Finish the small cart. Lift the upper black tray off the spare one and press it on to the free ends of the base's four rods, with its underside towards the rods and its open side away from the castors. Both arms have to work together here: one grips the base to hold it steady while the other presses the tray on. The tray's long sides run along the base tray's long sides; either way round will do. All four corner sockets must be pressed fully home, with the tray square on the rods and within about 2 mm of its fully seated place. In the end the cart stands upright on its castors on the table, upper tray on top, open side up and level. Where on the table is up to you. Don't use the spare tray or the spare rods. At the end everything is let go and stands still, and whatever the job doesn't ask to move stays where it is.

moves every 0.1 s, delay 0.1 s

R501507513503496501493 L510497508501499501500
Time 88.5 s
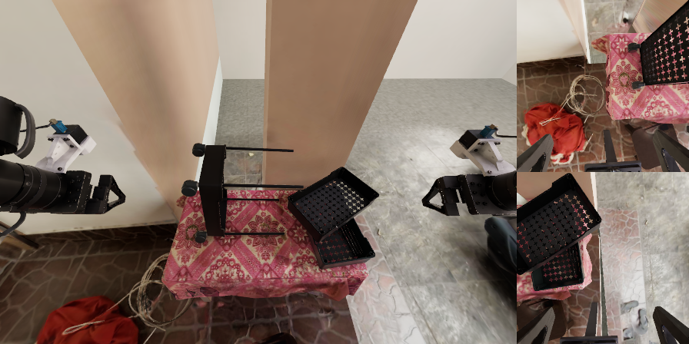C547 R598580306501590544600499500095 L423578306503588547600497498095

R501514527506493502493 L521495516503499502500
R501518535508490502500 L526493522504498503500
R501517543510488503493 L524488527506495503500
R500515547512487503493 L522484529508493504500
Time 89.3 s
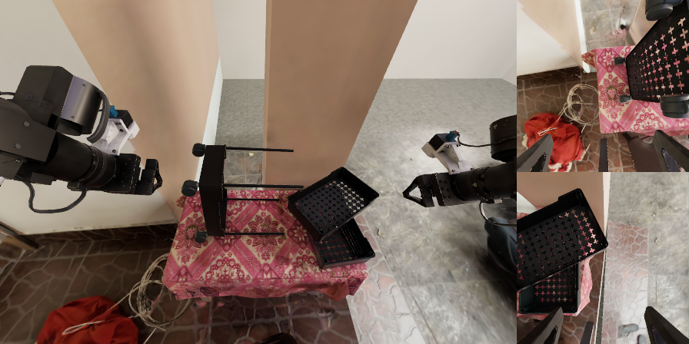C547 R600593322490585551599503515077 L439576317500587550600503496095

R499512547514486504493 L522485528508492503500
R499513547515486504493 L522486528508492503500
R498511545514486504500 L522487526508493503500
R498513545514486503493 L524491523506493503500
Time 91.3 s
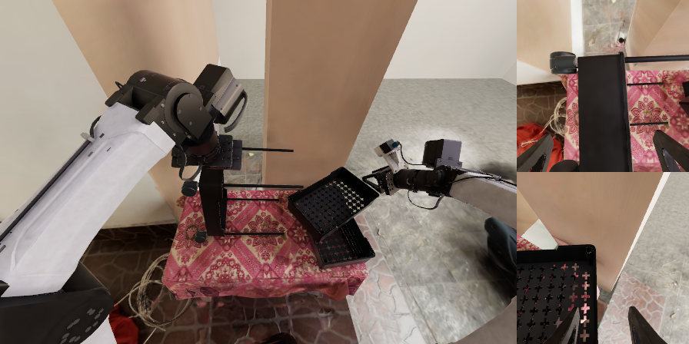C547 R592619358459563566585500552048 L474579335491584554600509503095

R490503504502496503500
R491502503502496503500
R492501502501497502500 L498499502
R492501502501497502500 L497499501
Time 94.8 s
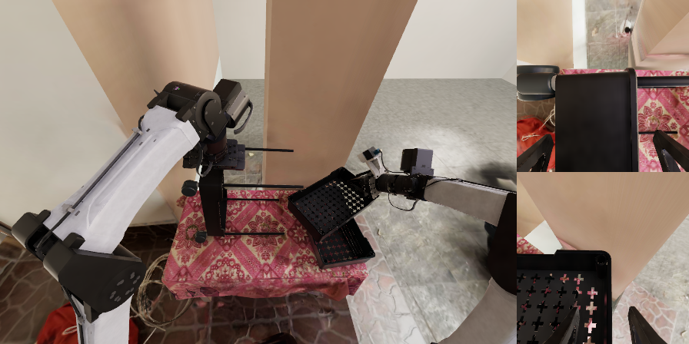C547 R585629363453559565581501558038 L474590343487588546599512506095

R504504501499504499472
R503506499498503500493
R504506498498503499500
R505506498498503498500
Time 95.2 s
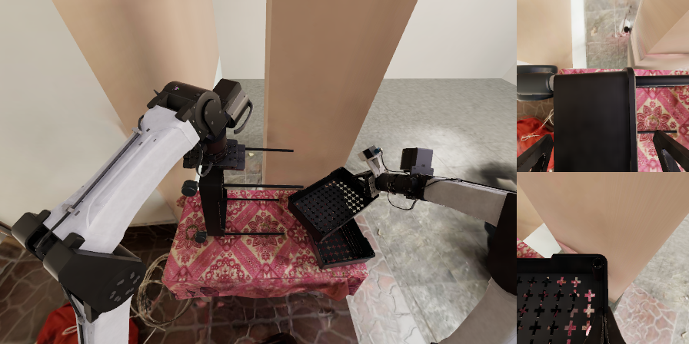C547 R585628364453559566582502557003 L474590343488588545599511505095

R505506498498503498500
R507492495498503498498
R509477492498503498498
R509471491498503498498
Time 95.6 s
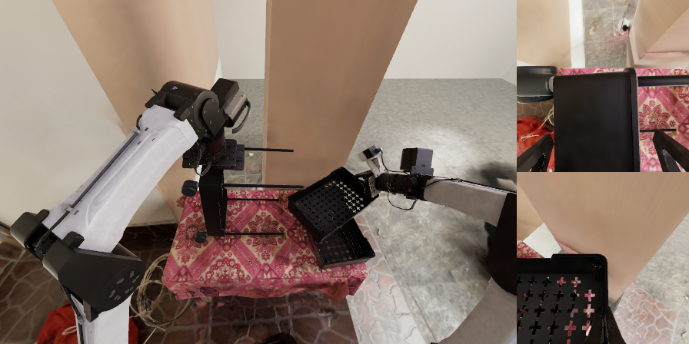C547 R585628364453559566582502557003 L474590343489589545599510505095

R517461486499503499498 L499499499500500500486
R525453483502504499498 L499499499500500500486
R528454483503504499498 L499499499500500500492
R531455480503504500498
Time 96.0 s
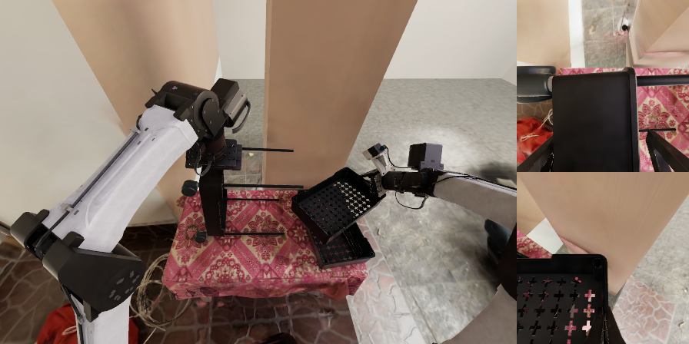C547 R589623360455562564583502556003 L474590343489589545599510504081

R527459480503502501498
R524463479503501502498
R516469484503501502498
R512470486503500501498
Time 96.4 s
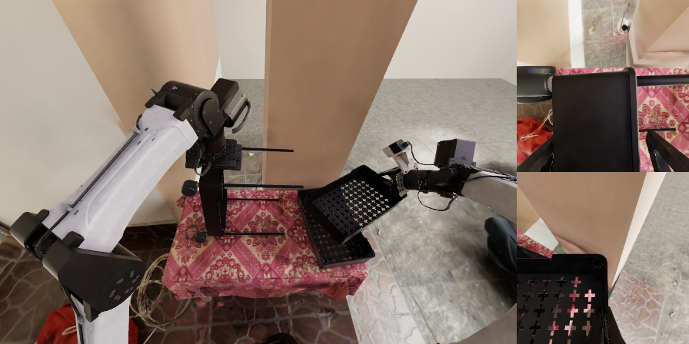C547 R598616355458563566585502552003 L474590343489589545599510504081

R509470488503500501498
R511469488504500501498
R512469489504501501498
R509470490504500502498
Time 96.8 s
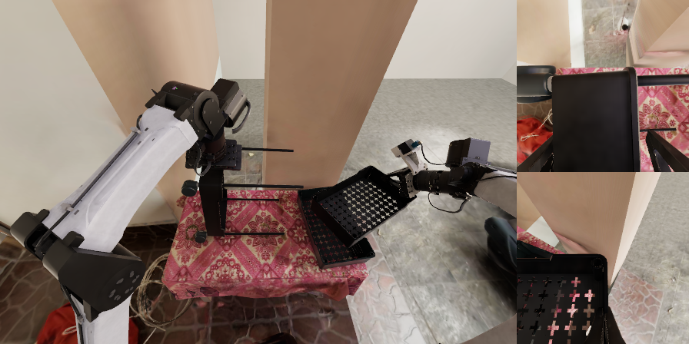C547 R602614352459563565585502552003 L474591343489589544599510504081

R507472492504500502498
R506473492504500502498
R506473491504500501498
R506472491505501501498
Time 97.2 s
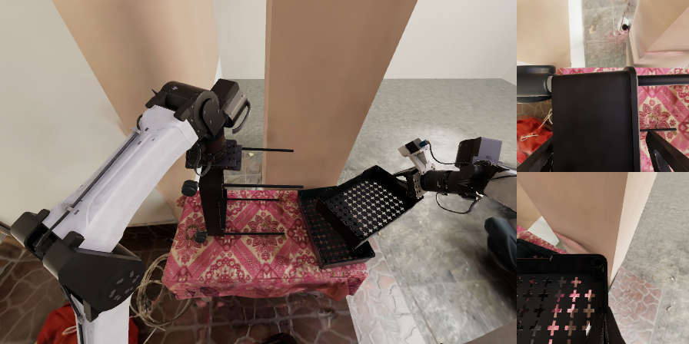C547 R604612350459563565585502552003 L474591343489589544599510504081

R505472493505501501498
R503474495505500501498
R501477496504500502498
R500479497504500502498
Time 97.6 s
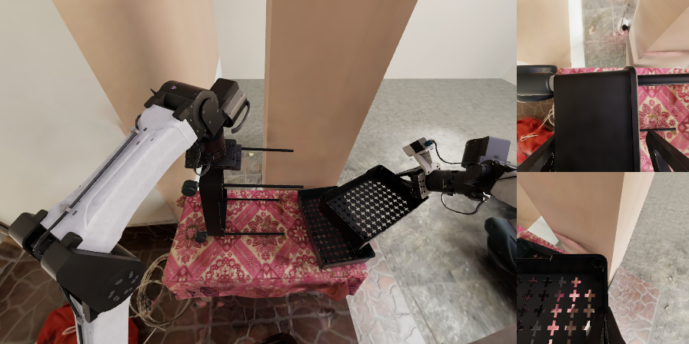C547 R606611349459563566586502552003 L474590343489589545599510504081

R501479497504500502498
R501479497504501502498
R501479497504501502498
R501480497504501501498
R501479497504501501498
R501479497504501501498
R501479497504501501498
R501479497504501501498
R502479497504501501498
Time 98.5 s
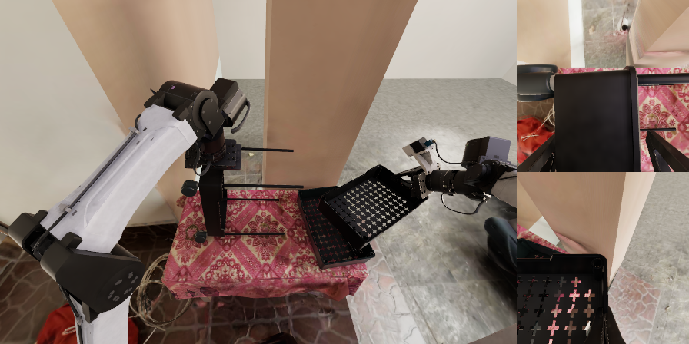C547 R605610349459563566585502552003 L474590342489589545599510504081

R501481498503501502498
R501487499
R500493499
R500496499
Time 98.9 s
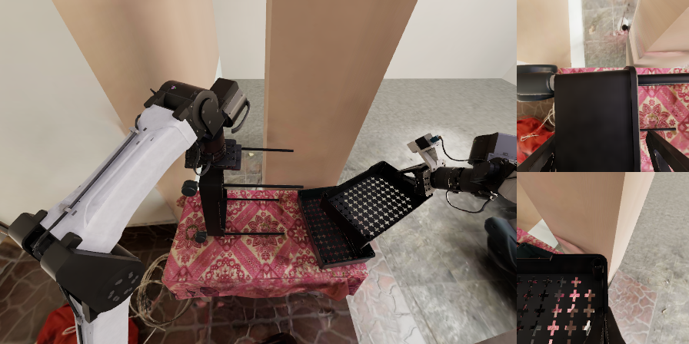C547 R606606349459561568585500552003 L474590342489589545599510504081

R500496499
R500496499
R501496499
R501496499
R501496499
R500496499
R500496499
R500496500
R500496500
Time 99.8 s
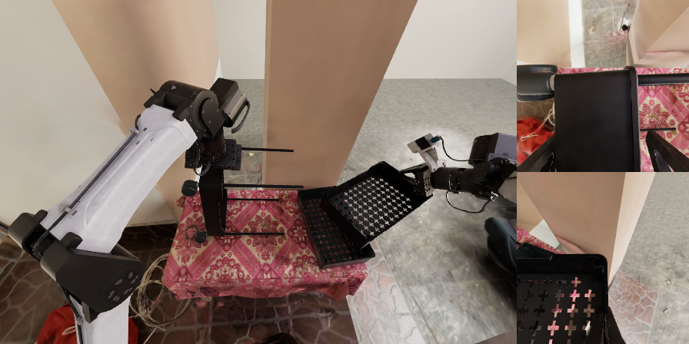C547 R606606349458561568585501552003 L474590342489589545599510504081

R502487494 L500500500500500500460
R504477488501502501498 L500500500500500500460
R505468483 L500500500500500500460
R504464480 L502501500500500499460
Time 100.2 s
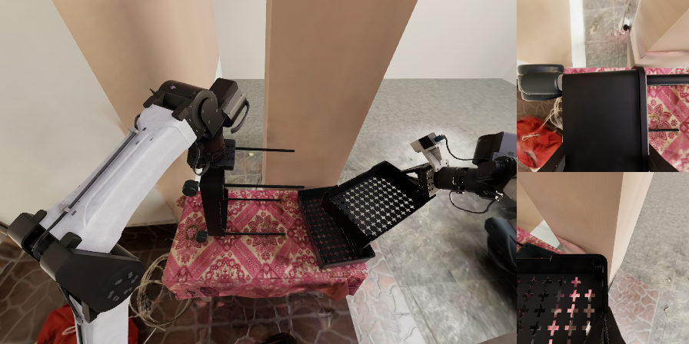C547 R607604347459561568586501551003 L473590342488589545599511505053

R503465480501501501498 L502501500500500499460
R502470479 L502501500500500499460
R502473478498501501498 L490496500500500496490
R501474478 L477493499500501493490
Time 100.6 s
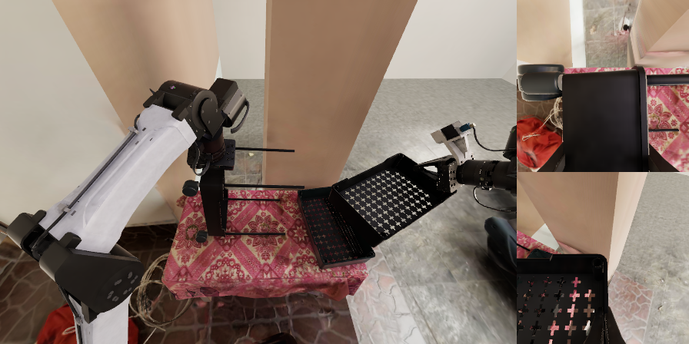C547 R609592342461559571587500548003 L473590342488589545599511505053

R501473477498501501498 L473483499501502487490
R501473477 L475475500501503483490
R501473477498501502498 L485469500501504481490
R501473477 L496462501503506478490
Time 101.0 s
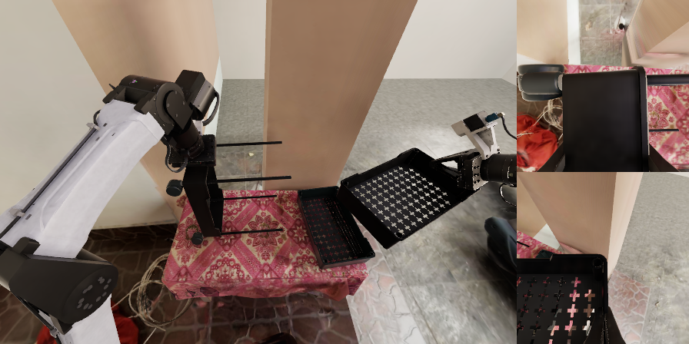C547 R611582336463559572589499547003 L463588342497591542600499508053

R500474477498501502498 L503458500505507476490
R500475476 L505461501506507475490
R499475476498500502498 L507475502504507475490
R499475476497500502498 L508481501504507475490
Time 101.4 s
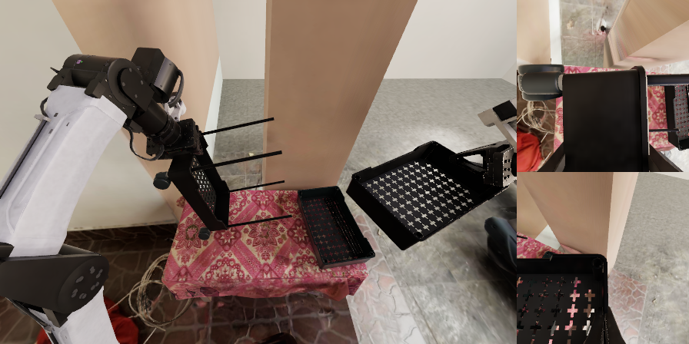C547 R613573331465559573590499544003 L459580342516589542598479507053

R498485483497500502498 L511485501506508474490
R496497489497499503498 L513487503508508472490
R496508495496499504498 L515486506511507471490
R498508497496499503498 L517485510512507471490
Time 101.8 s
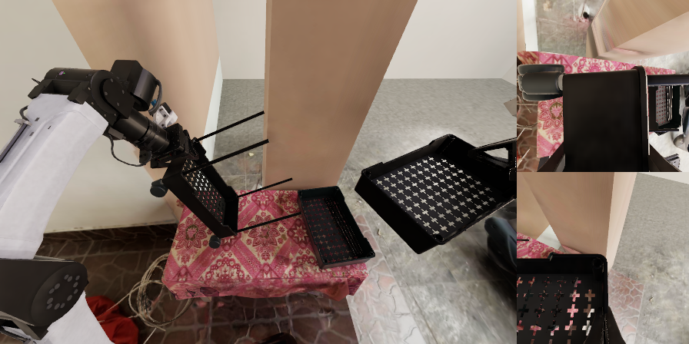C547 R613565326466559573590498544003 L457584340534587537591460509053

R499507499497499503498 L519486513513507470490
R499507499498499502498 L520486514513507470490
R500506500 L520488512513507469490
R500506501 L520487511513506469490
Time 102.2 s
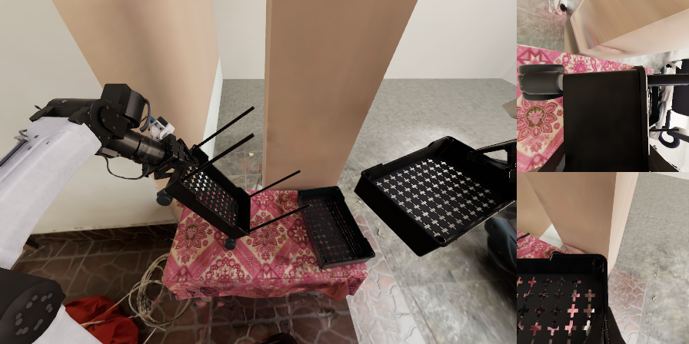C547 R613566325465559573590499544003 L457591340551578537581442509053

R500506501 L521488510512506468490
R501506501 L521490510511507468490
R501506501 L521493510511507468490
R500505501 L520496509510507468490
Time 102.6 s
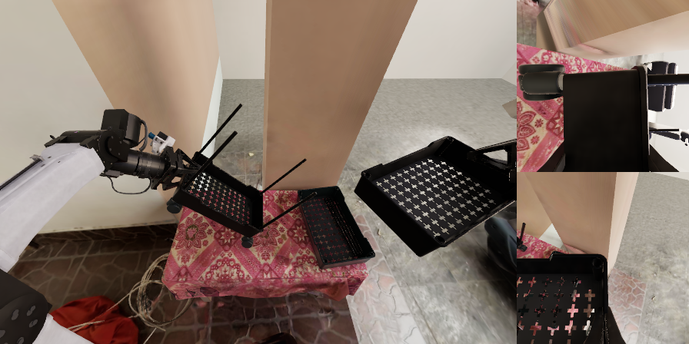C547 R613566325465559573590499544003 L458598341567563538566425509053

R500506501 L520499507510507468490
R500506501 L519502506509508469490
R501506501 L519505506509508469490
R500506501 L518509507508508469490
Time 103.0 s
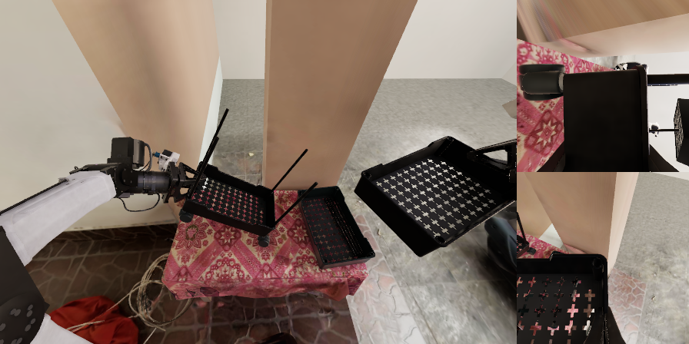C547 R613566325465559573590499544003 L461608341580546539547412509053

R500506501 L518513508508509468490
R500506501 L516514508508509469490
R501506501 L516513506508509470490
R501506501 L515511504509509472490
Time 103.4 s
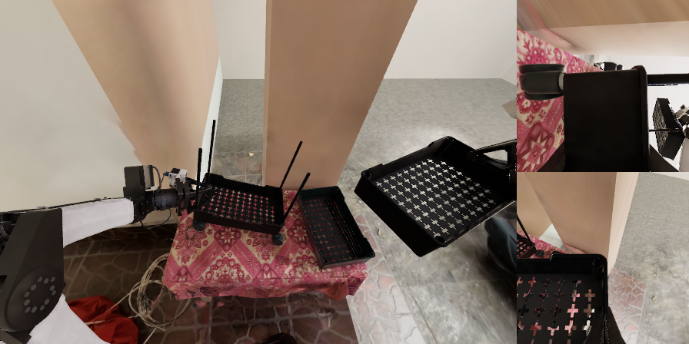C547 R613566325465559573590499544003 L464621343588526540523403511053

R501506501 L513500502510509478490
R501506501 L512494498511510483490
R501506501 L511490493511511488490
R500506501 L509493492511510492490
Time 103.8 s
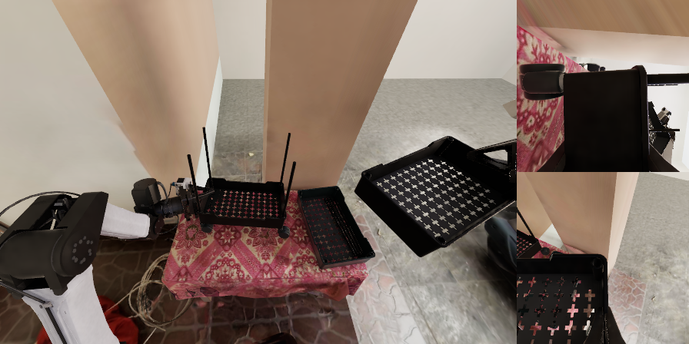C547 R613566325465559573590499544003 L465629346590511541506401512053

R500506501 L508497492511509496490
R500505501 L507501493509508497490
R500504501 L506505493507507498490
R500504501 L506505494506507499490
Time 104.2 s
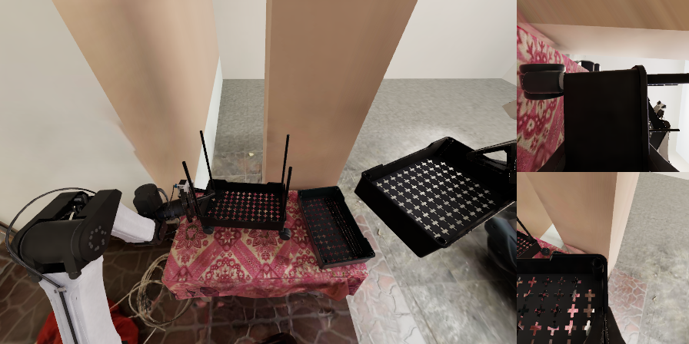C547 R613566325464559572590499544003 L465630345592505539502400508053

R501504501 L506505495506506499490
R501504501 L505504495506506499490
R500504501 L505504496507506499490
R500504501 L505505496506505499490
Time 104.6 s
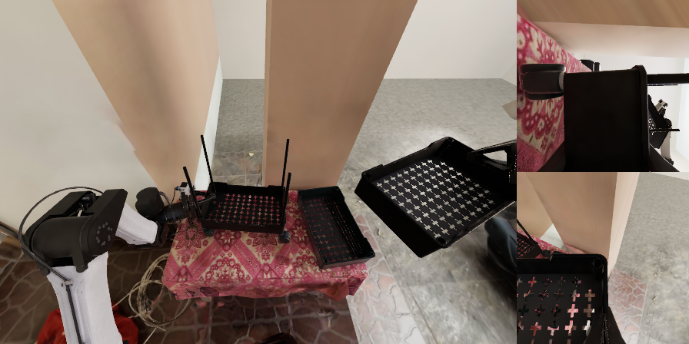C547 R613566325464559572590499545003 L465633344592504538502400507053

R500504501 L505507497504505499490
R500504501 L505507497502505499490
R500504501 L504506498501504499490
R501504501 L504506498500504499490
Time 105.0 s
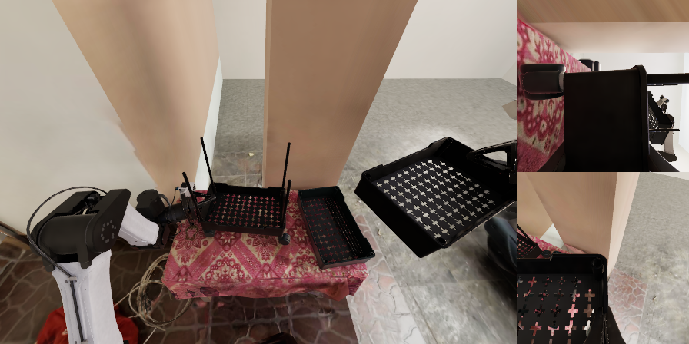C547 R613566325464559572590499545003 L466634344593503538502400502053

R501503501 L504506498500504499490
R500503501 L505506498500504499490
R500503501 L505506498500504499490
R500502500 L504506498500504499490
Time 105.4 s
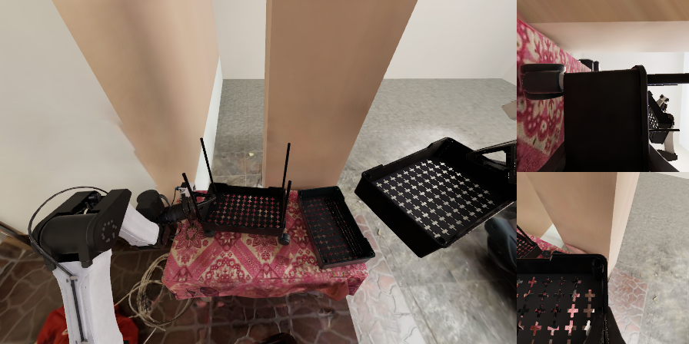C547 R613567325464559572590500545003 L466634344593503538502400502053

R500502500 L504505498499504499490
L504505498499504499490
L504505498499504499490
L504505498499504499490
L504505498499504499490
L505505498499504499490
L505505498499504499490
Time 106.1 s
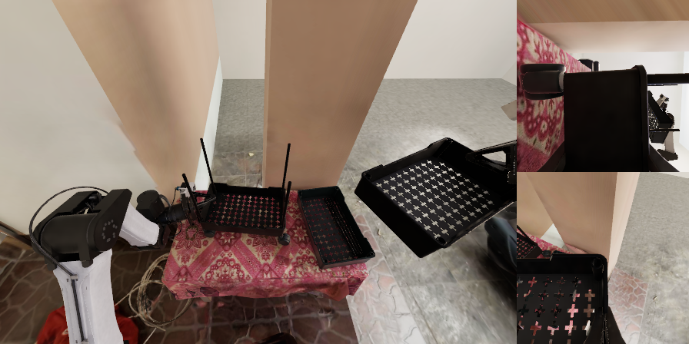C547 R613567325464559572590500545003 L466634344593502537502400501053

L504505498499503499490
L504505498498503499490
L504505498498503499490
L504505498498503499490
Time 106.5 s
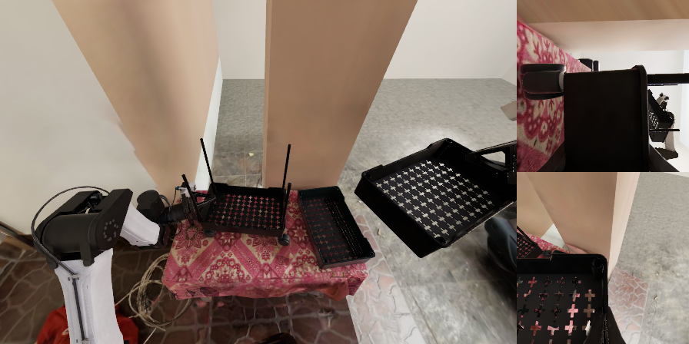C547 R613567325464560572590501545003 L466634344593502537502400500053

L504505498498503499490
L504505498498503499490
L504505498498503499490
L504504498498503499490
L503504498497502499490
L503504498498502500490
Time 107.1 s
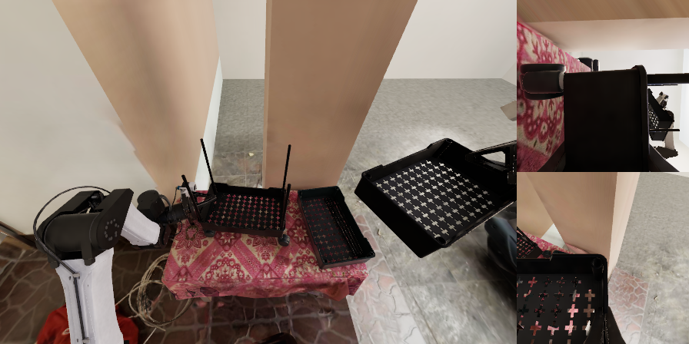C547 R613567325464560572590501545003 L466634344593502536502400500053

L503504498498502500490
L503504498498502500490
R486496503500503500498 L503504498498502500490
R472491505499505500498 L503504498498502500490
R464487506500507500498 L503504498498502500490
R461478505502510498498 L503504498
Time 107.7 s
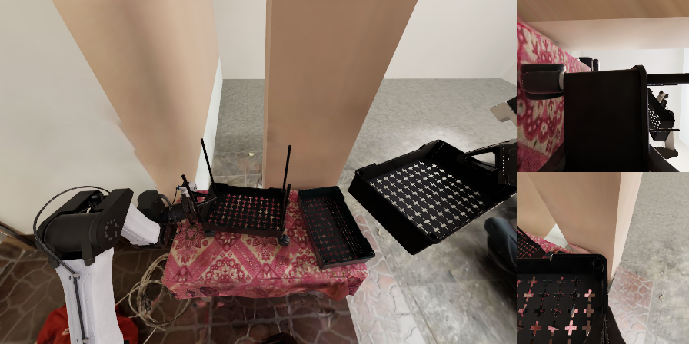C547 R607568326462561570589504545003 L466634344594502535502400500053

R465477505502513497498 L502504498
R470479507502515497498 L502504498
R471482510502516498498 L502504498
R473485511502517498498 L502504498
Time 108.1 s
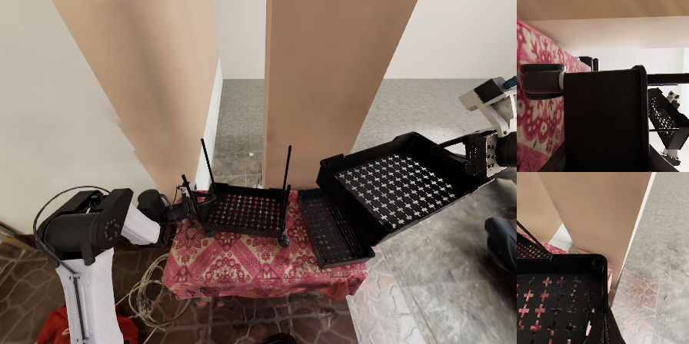C547 R591564327464561570591504542003 L466634344594502535502400500053

R475484511503518498498 L502504498
R474483512504518498498 L502504498
R474483512506519498498 L502504498
R476483512507519498498 L502504498
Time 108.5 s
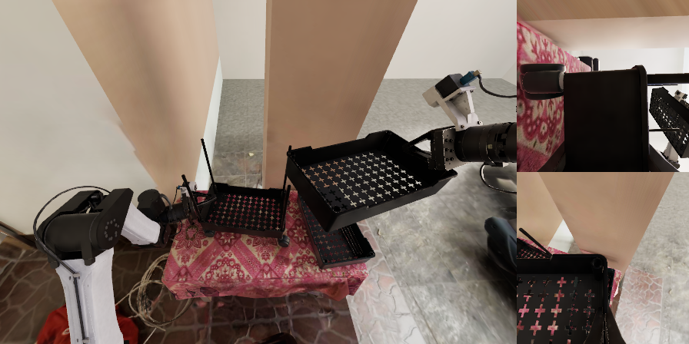C547 R577564329470565570593505536003 L466634344594502535502400500053

R476482513508520498498 L502504498
R476481514508520498498 L502504498
R476481516509520499498 L502504498
R475481519509520500498 L501504498
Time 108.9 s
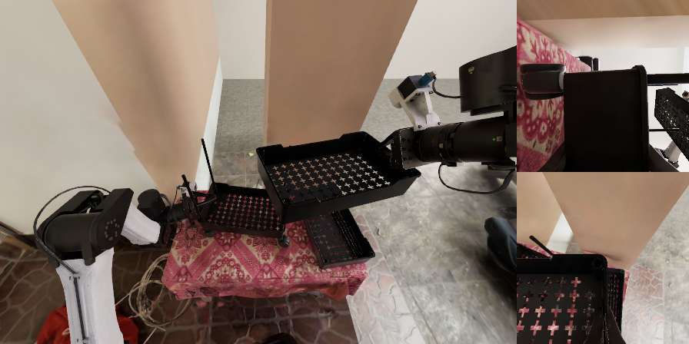C547 R564565329477568570596503528003 L466634344594502535502400500053

R474479520510520500498 L501503498
R475475519512519501498 L501503498
R474475518512519501498 L501503498
R473476516511520501498 L501503498
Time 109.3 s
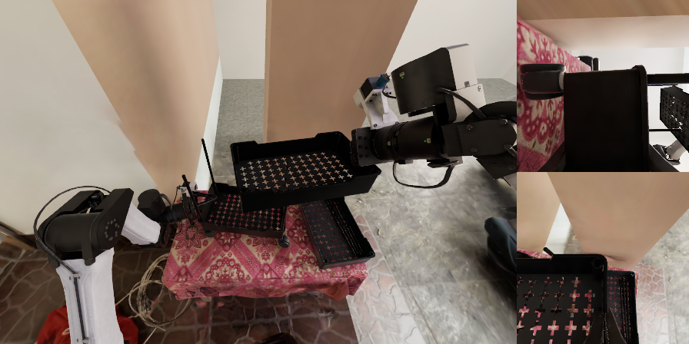C547 R550567332484569571598502520003 L466634344594502534502400500053

R474476516511519501498 L501503498
R472480515510519502498 L501503498
R475483513510519502498 L501503498
R476483513510519502498 L501503499
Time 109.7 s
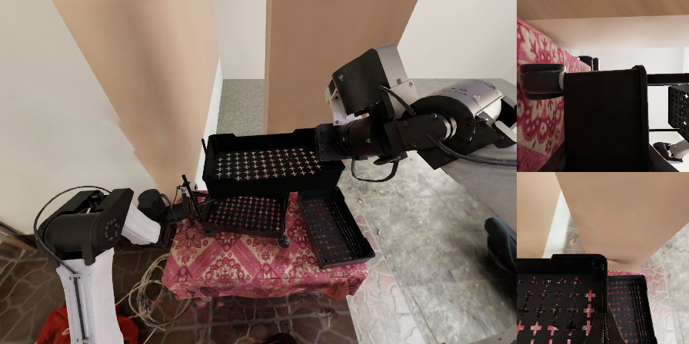C547 R537567335491568573599500511003 L466634344594502534502400500053

R487482510510516501498 L501503499
R492482509510515501498 L500503498
R496481508510514501498 L500503498
R494481508510513501498 L500503498
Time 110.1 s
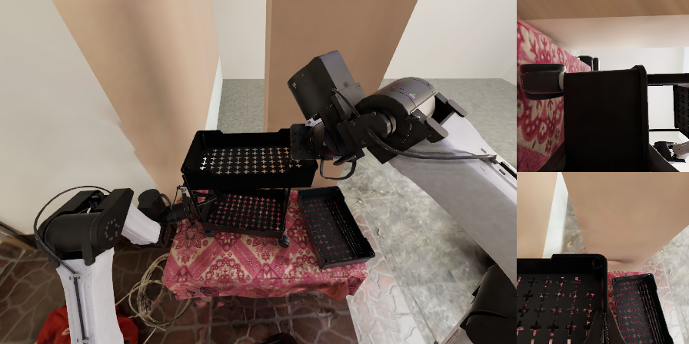C547 R528568337498568574600500502003 L466634344594502534502400500053

R492483507510511501498 L501503498
R495485506509510501498 L500503499
R498483506509510501498 L500503499
R498483506509509501498 L500503499
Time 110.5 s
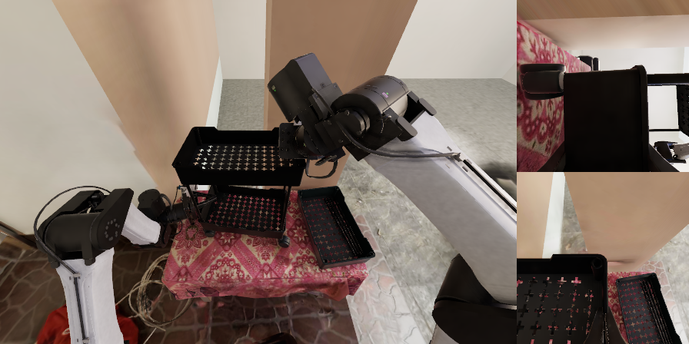C547 R524568338501567574600500499003 L466634344594502534502400500053

R497484506509509501498 L500503499
R497484505509508500498 L500503499
R497485505509508500498 L500503499
R500485505509507500498 L500503499
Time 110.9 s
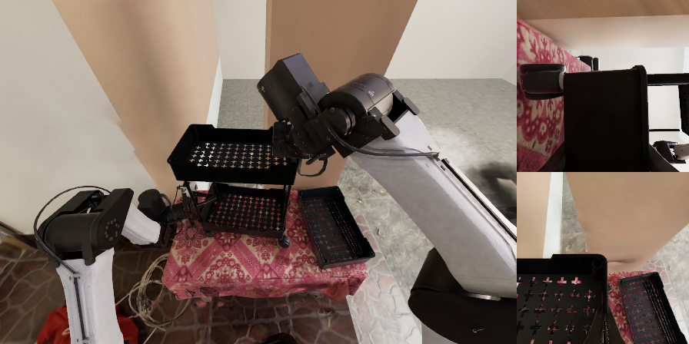C547 R521569339503567574600500496003 L466634344594502534502400500053

R503484504509507500498 L500503499
R505482505509506500498 L500503499
R505481505510506501498 L500503499
R505481506510506501498 L500503499
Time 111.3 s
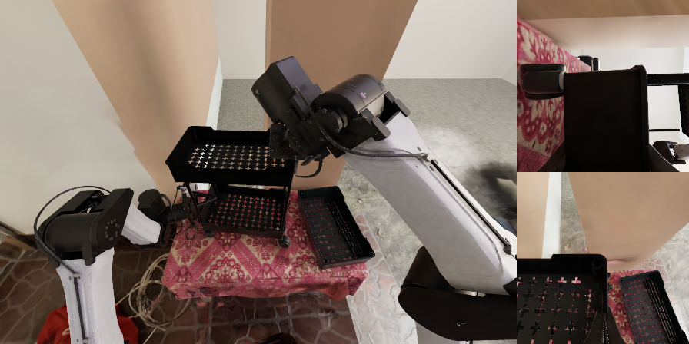C547 R521570339503568573600500496003 L466634344594502534502400500053

R505481506510506501498 L500503499
R505478506511506501498 L500503499
R505478505511506501498 L500503499
R505478506511506501498 L500503499
R505478506511506501498 L500503499
R505478506511506501498 L500503499
R505478505511506501498 L500503499
R505478506511506501498 L500503499
